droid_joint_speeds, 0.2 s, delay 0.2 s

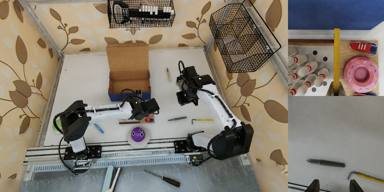R joints 11 70 61 -71 0 -5, 219 -263 145, 16 5 -99, 26 -96 0, 40. L joints -68 105 74 -47 -28 -65, 211 -17 76, 49 0 -87, -1 -100 -1, 6. Camera -141 -33 889, 48 -2 -88, -6 -100 -1

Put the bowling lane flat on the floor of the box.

[0.00, 0.00, 0.00, 0.00, 0.00, 0.00, 0.56, 0.00, -0.02, 0.05, -0.07, 0.00, 0.00, 1.00]
